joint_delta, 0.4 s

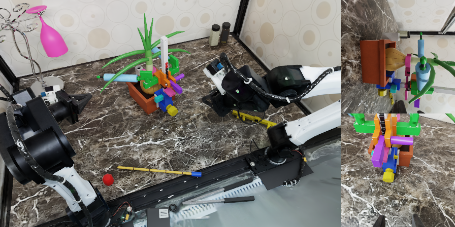R joints 70 50 44 -40 38 30, 180 -110 205, 75 31 -58, 39 -92 3, 31. L joints 17 90 41 9 72 -50, 355 250 160, 51 -84 -20, 8 -19 98, 0. Camera -237 166 730, 59 -21 -78, -34 -94 0

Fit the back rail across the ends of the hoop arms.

R329344449399315331507 L450507536524467425500
